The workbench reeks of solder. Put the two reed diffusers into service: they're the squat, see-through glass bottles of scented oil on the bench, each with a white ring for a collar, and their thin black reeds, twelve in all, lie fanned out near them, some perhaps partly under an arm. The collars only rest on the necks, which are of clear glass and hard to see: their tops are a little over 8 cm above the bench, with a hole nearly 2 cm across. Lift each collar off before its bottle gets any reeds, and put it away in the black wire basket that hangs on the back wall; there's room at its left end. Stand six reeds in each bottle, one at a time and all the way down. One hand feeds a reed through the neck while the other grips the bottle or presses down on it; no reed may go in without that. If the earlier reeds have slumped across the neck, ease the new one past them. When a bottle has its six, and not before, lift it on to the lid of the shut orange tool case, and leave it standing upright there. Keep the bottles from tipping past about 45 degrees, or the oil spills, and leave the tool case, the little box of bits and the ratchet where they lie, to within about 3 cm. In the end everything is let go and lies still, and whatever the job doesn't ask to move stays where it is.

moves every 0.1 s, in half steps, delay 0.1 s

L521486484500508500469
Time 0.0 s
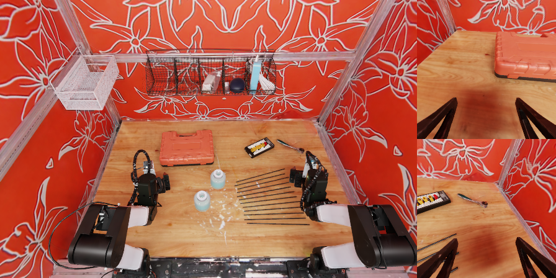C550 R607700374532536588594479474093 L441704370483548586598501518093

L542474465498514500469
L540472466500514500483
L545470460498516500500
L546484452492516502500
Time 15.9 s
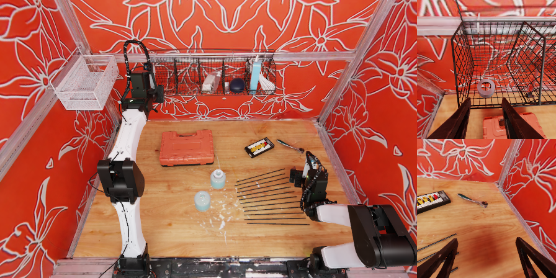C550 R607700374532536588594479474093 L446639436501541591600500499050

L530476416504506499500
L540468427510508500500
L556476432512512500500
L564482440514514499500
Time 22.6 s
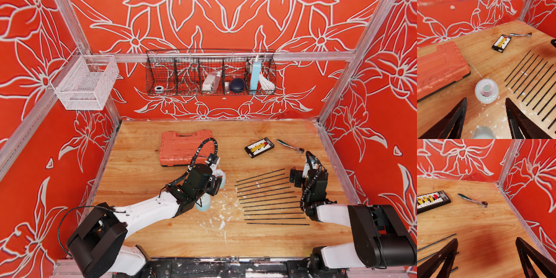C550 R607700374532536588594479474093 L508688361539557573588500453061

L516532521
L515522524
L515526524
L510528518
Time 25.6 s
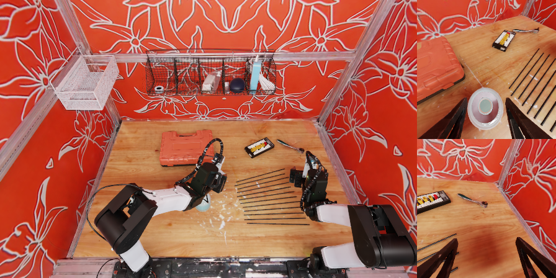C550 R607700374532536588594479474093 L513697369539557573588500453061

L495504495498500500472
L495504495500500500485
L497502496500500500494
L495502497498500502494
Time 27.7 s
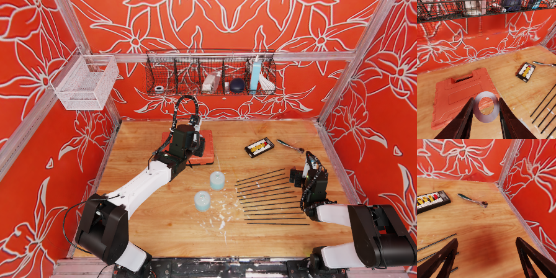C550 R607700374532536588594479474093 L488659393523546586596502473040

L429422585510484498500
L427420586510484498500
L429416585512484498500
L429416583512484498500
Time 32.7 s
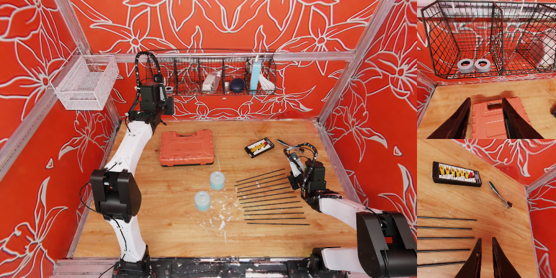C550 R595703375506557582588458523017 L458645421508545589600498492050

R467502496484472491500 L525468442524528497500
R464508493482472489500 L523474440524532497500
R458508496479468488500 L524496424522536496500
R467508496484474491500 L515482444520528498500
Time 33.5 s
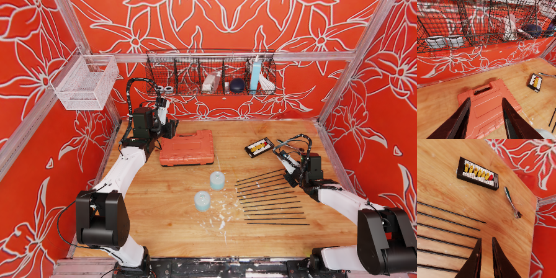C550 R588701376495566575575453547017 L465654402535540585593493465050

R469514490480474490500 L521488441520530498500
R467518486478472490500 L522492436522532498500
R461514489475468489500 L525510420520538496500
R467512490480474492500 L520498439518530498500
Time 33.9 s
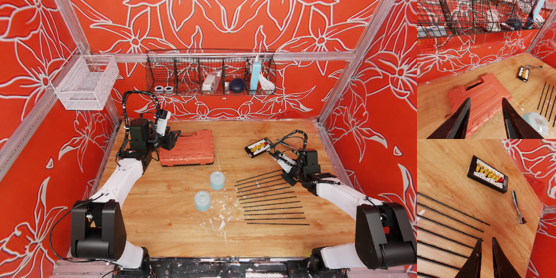C550 R584702377491573568565453559017 L468661391549537579586491451050

R469514488480474490500 L523494440520530498500
R468516484477472488500 L526498434522534498500
R463516487475468487500 L526514417520538498500
R471514485480476492500 L520502437518530498500
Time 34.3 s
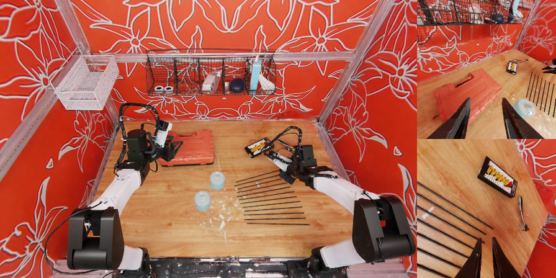C550 R581702377489577563557453568017 L470664384559534573580490440050

R470514483478474492500 L522502438518530498500
R470516482476472491500 L523504432520532498500
R462514485473468489500 L524520416520538496500
R468514484478474492500 L520510435516530497500
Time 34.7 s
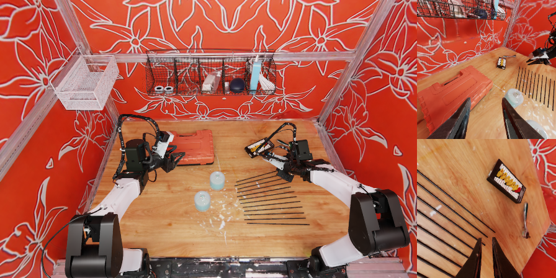C550 R577702378486582555545456578017 L473670373571530564569490428050

R471516477476474491500 L522508435518532496500
R471518477475474489500 L523510430520534498500
R466516480473470487500 L524524416518538496500
R474516481478476490500 L519516433516528497500
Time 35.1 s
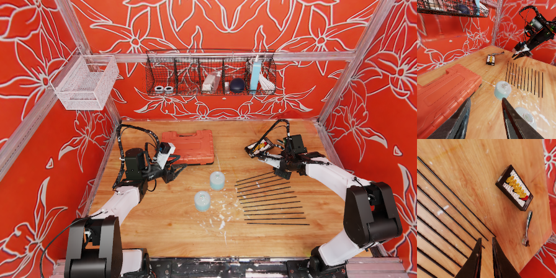C550 R573702378485587547533459585017 L476676364580527553557490419050

R477516476476476491500 L521514433518530496500
R476518474473474489500 L522516426520534496500
R469516478471470487500 L524526414518538496500
R473514477476476491500 L517518433516530497500
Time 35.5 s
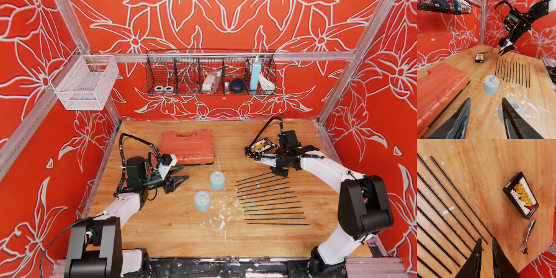C550 R571703379485590541524463590017 L479680356586525544547492412050

R476516472475474489500 L517520429513530495500
R478516470473474487500 L519528423511532496500
R473516475471470485500 L523542410509536494500
R480516473475476487500 L518534427505530495500
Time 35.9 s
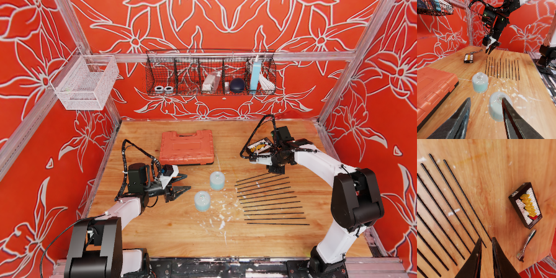C550 R566703380486594532510469595017 L481685346593521531533497406050

R480518469470472483500 L512520449503522495500
R475518466466466480500 L507506466504514497500
R468522472462460475500 L507502472502510498500
R467526466460458473500 L506498478501508496500
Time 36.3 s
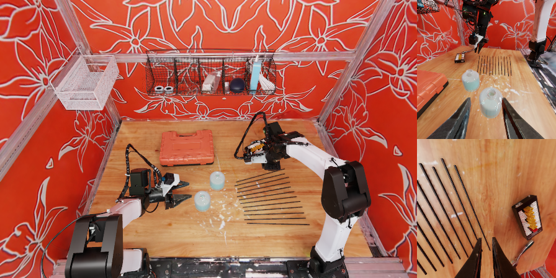C550 R562703381487596524497475597017 L482687342594521526527498404050

R485526456465468478500 L504498481501506496500
R497530454468476482500 L503498485
R506530456473482485500 L504500487
R501530465475484487500 L502498491
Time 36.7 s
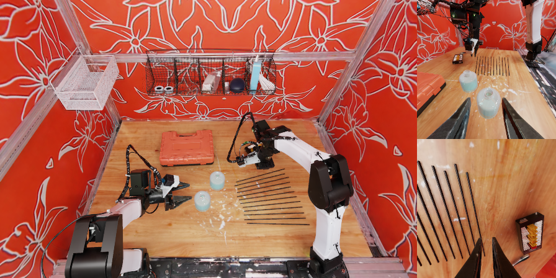C550 R557706381493599513480486597017 L482687341595519523524498403050

R498530468477484488500 L501498496
R498528468479486488500
R500526469480488490500
R498526472480488490500
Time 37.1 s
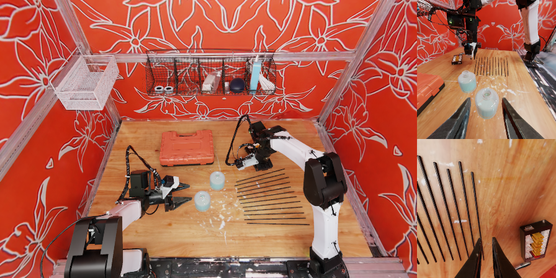C550 R556709381495599509475490596017 L483687340595519523524498403050

R500522471482490489500
R502518471482492491500
R506512468484494491500
R506510470484494493500
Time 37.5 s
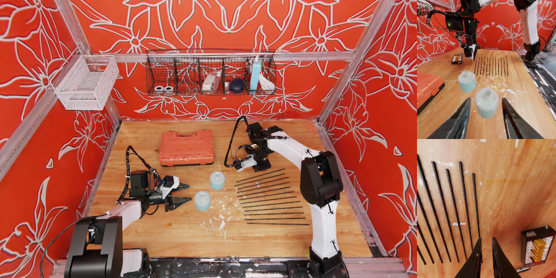C550 R555710381496600507472492596017 L483687340595519523524498403050

R506510470484496493500
R506510470484496493500
R505510473487496494500
R504508479489498496500
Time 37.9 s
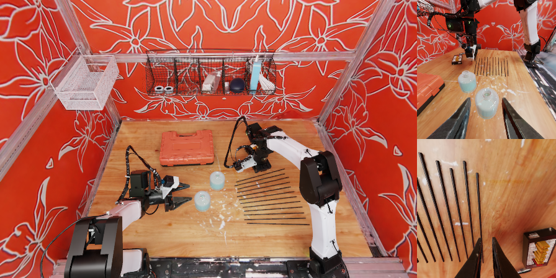C550 R555711379498600505471495596017 L483687340595518523524498403050

R503504485493498497500
R502502491
R502500498
hold
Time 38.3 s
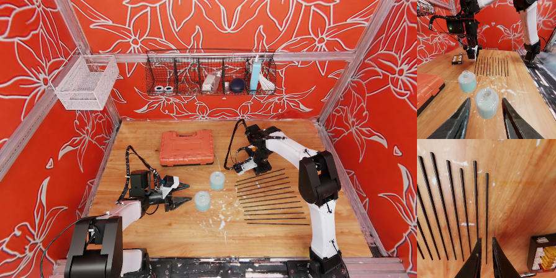C550 R556712377499600501470499595017 L483687340595518523524498403050

hold
hold
R496520501500502500500 L507516503500500500540
R494538501500504500500 L513532504500500500540
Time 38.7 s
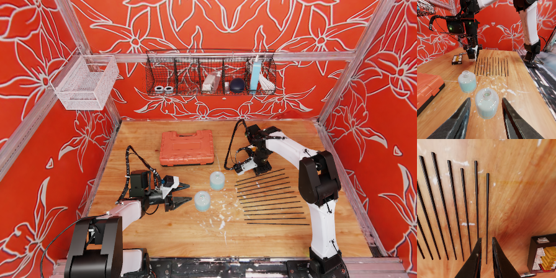C550 R556712377499600500470500595017 L483687340595518523524499403068

R494544501 L522552506498500500525
R496544501 L527560513
R496538503 L528558519507496503500
R497532505504504501500 L527548525511494502500
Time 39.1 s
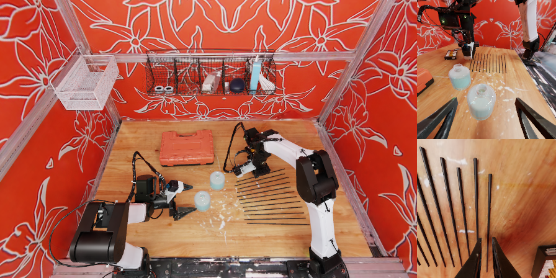C550 R556717376500600499469501595017 L486696338596519520521492403092

R497528505504504501500 L518524529515492501500
R496520503 L516514529516492501500
R497514505 L516510527516494501500
R498510502 L516518521511494502500
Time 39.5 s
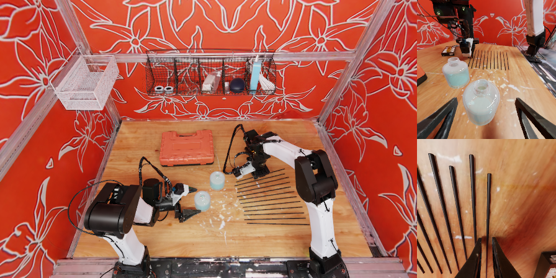C550 R555719377500600500469500595017 L490703339596519520522494403092

R500510500 L512516518506494501500
R500510500 L510512518506494501500
R500508500 L509510516506494501500
R500506500 L509512515506496501500
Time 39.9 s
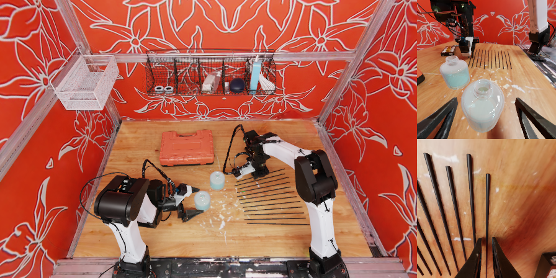C550 R555720377500600501470499595017 L492705340596519521522496403092

R500506500 L511514514504496501500
R500506500 L509516515504496501500
R500506500 L509512516504496501500
R500506500 L505506517504496501500
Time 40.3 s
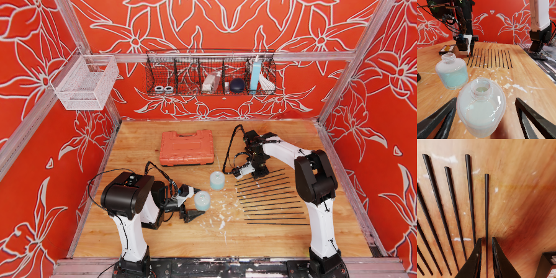C550 R555720377500600501471499596017 L494708340596519521522495403092

R500506500 L504500518506496501500
R500506500 L501500516506496501500
R500506500 L501502514504496501500
R500506500 L501504514
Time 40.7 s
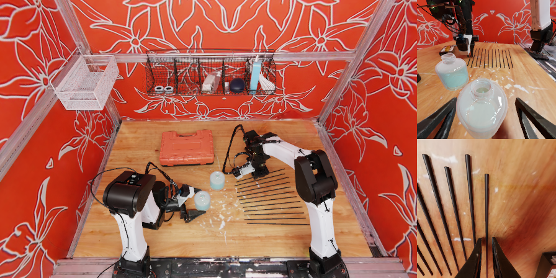C550 R555720377500600501471499596017 L494708341596519521522497403092

R500506500 L501504514
R500506500 L502504512
R500506500 L502502508
R500506500
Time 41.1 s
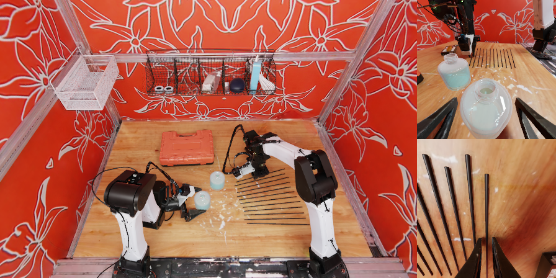C550 R555720377500600501471499596017 L494708342596519523523498403092

R500506500
R500506500
R500506500
R500506500
R500506500 L500500498500500500467
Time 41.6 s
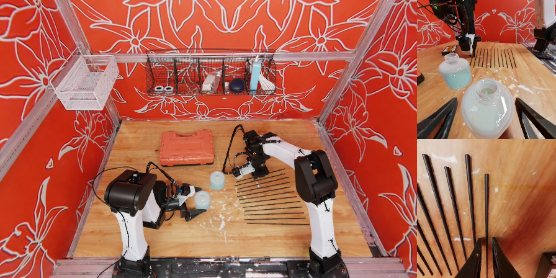C550 R555720377500600501471499596017 L495708342595519523524498403092

R500506500 L500500498500500500467
R500506500 L500500498500500500482
R500506500 L499500496500500500492
R500506500 L499500496500500500492
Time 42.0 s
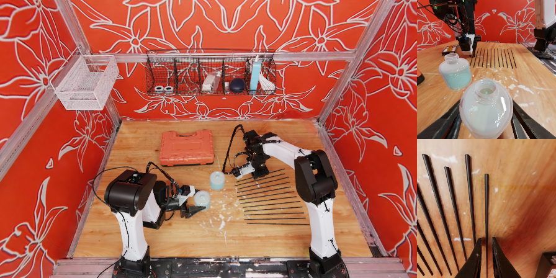C550 R555720377500600501471499596017 L495708342595519523524498403068

R500506500 L499500496500500500492
R500506500
R500506500
R500506500 L500502498
R500506500 L500506498
R500506500 L500506500
R500506500 L500504498
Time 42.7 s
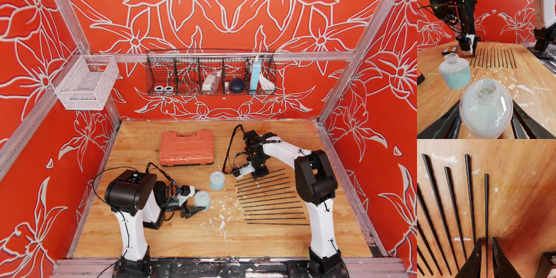C550 R555720377500600501471499596017 L494708342595519523524499403068

R500506500 L500506498
R500506500 L500506498
R500506500 L500506498
R500506500 L500506498
R500506500 L500506498
R500506500 L500506498
R500506500 L500504498
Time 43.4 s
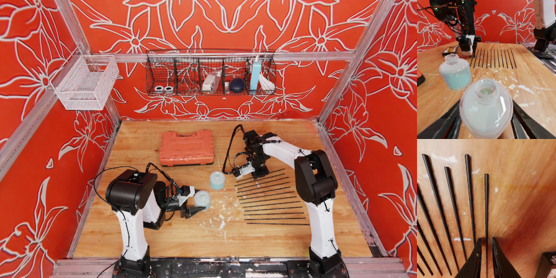C550 R555720377500600501471499596017 L495708342595518524524499403068

R500506500 L500506498
R500506500 L500506498
R500506500 L500504498
R500506500500500502484 L500504498
R500506500500500502484 L500504498
R503506493 L500504498
R504506491 L500504498
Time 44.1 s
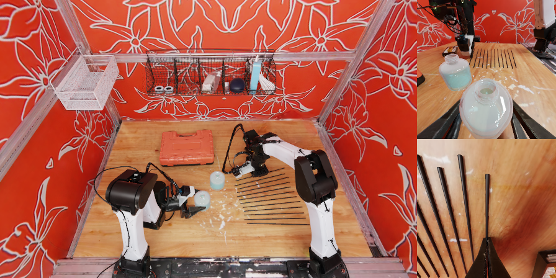C550 R555720378499600503471497596002 L495708342595518523524499403068

R504506491 L500504498
R504506491 L500504498
R504506491 L500504498
R504506491 L500504498
R504486491497500495499 L500504498
R504466491498500490499 L500504498
R504426491496500493499 L500504498
R505388493498500498499 L500504498
R485376499503510516499 L500504498
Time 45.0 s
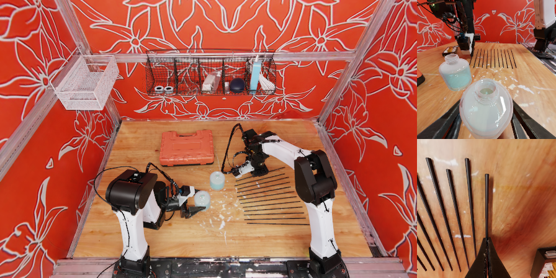C550 R554714378502600502470498595002 L495708342595518523524499403068

R470378494505518527499 L500504498
R457378488508522539499 L500504498
R448372494514526548499 L500504498
R446370496516528552499 L500504498
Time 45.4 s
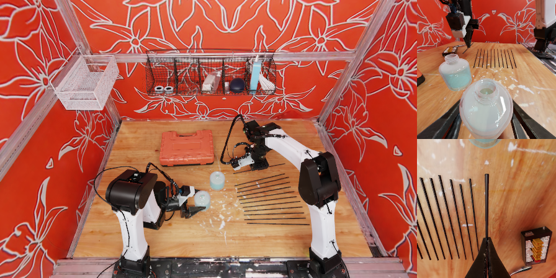C550 R551704378493600504477495597002 L495708342595518523524499403068

R444370497517528554499 L500504498
R444378497517528556499 L500504498
R444386495517528556499 L500504498
R444390493517528556499 L500504498
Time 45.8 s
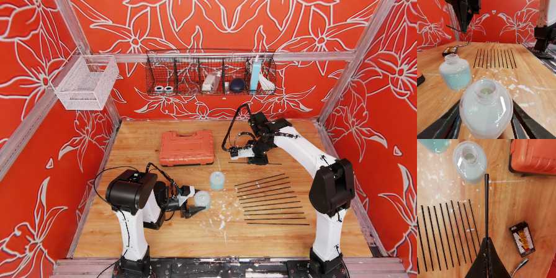C550 R543689376471595514495484599002 L495708342595518523524499403068

R444386495520528557499 L500504498
R440384494522528559499 L500504498
R437382490524528560499 L500504498
R434384487524526560499 L500504498
